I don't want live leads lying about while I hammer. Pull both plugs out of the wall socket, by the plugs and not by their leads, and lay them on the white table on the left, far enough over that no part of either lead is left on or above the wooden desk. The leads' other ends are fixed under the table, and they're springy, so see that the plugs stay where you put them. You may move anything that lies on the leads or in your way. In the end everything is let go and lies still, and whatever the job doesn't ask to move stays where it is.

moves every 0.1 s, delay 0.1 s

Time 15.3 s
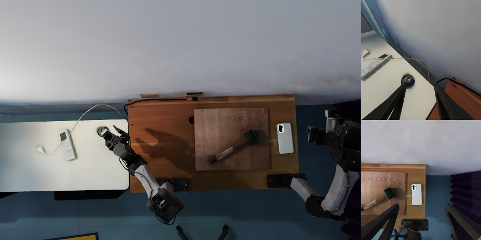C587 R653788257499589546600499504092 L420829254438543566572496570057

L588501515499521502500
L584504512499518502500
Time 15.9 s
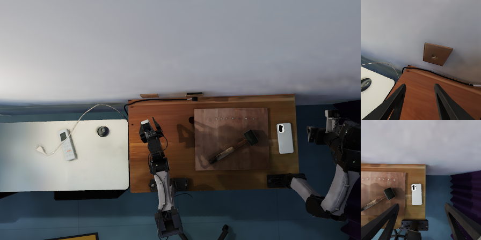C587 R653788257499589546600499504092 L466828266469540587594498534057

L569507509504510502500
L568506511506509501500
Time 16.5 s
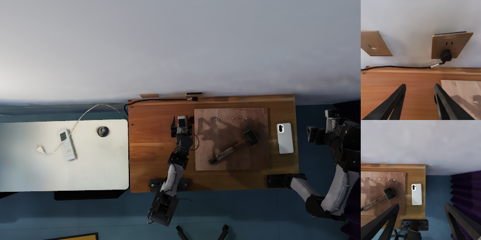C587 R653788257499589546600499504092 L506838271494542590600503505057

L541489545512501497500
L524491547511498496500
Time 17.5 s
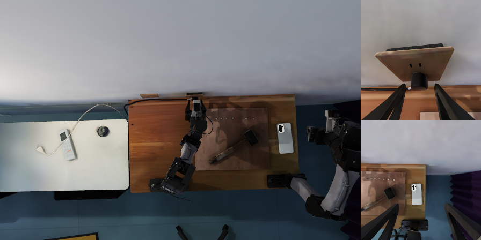C587 R653788257499589546600499504092 L522842292498535594600500502057

L498493503
L499494502
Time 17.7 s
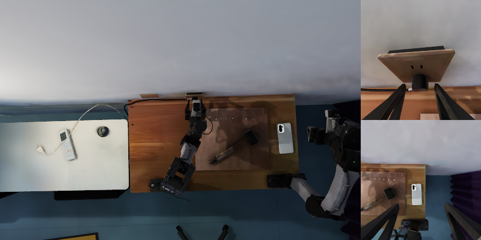C587 R653788257499589546600499504092 L521841293498534594600500503057

L500495501
L501496501
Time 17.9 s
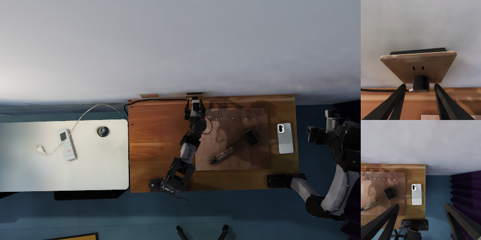C587 R653788257499589546600499504092 L521841293498534594600499503057

L501497501
L501497500
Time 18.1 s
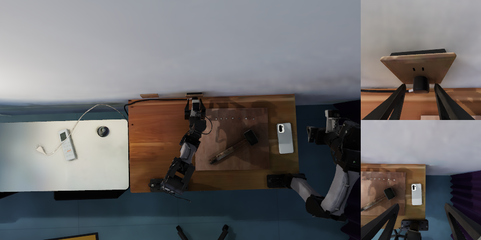C587 R653788257499589546600499504092 L521841293498533594600499502057

L501497500
L500498500
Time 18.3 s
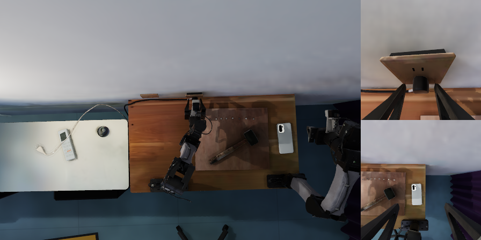C587 R653788257499589546600499504092 L521841293498533594600499502057

L500498500
L500498500
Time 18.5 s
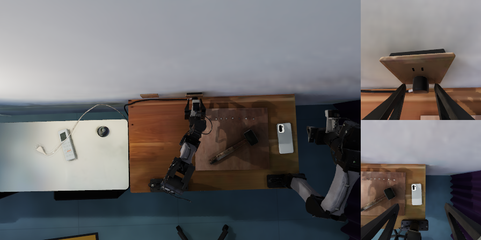C587 R653788257499589546600499504092 L521841293498533594600499502057

L500498500
L500498500
L500498500
L500498500
L500498500
L500498500
L500498500
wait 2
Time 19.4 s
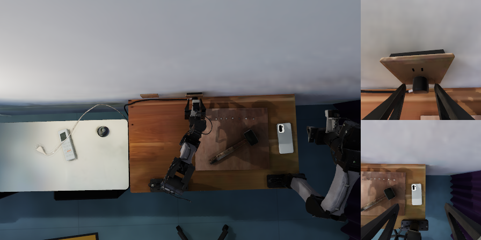C587 R653788257499589546600499504092 L521840293498533594600499502057

hold
hold
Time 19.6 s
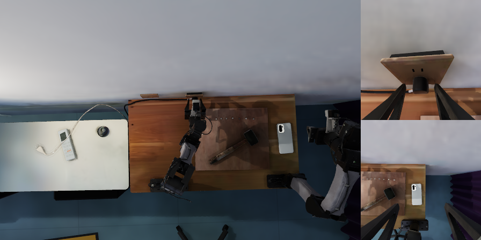C587 R653788257499589546600499504092 L521840293499533594600499502057

hold
L500500500500500500460
L500500500500500500460
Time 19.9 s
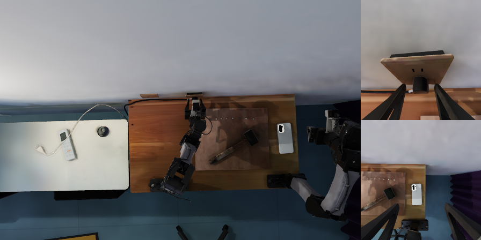C587 R653788257499589546600499504092 L521840293499533594600499502048

L500500500500500500461
L499500500500499501470
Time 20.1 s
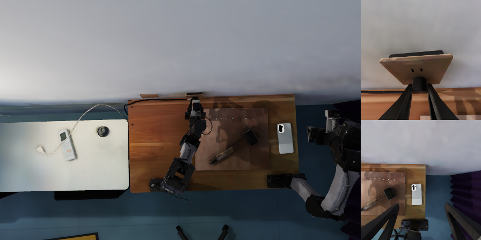C587 R653788257499589546600499504092 L521840293499533594600499501031

L499500500500499501470
L499500500500499500470
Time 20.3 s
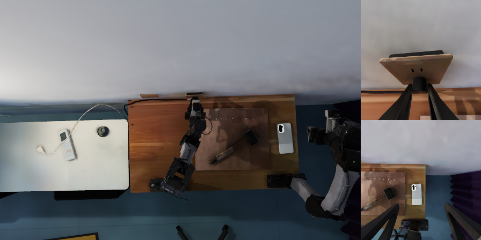C587 R653788257499589546600499504092 L521840293499533594600499501031

L499500493
L499500486
L499500478
L497501472
L497501468
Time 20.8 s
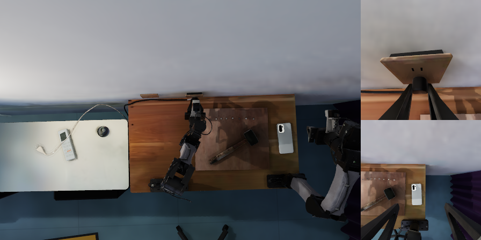C587 R653788257499589546600499504092 L521840291500533594600499500031

L497500469
L497502484501497500490
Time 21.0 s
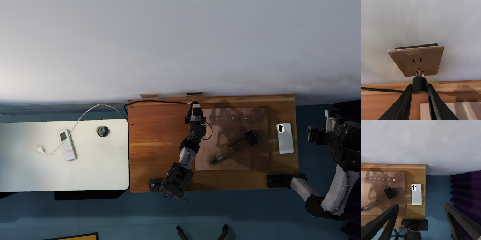C587 R653788257499589546600499504092 L522839286500532595600500500031

L496506489500497500490
L496507492
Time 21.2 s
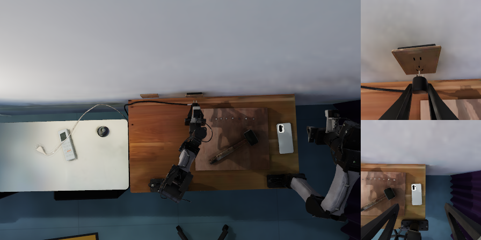C587 R653788257499589546600499504092 L522838285500532595600500500031

L497506493
L498505493
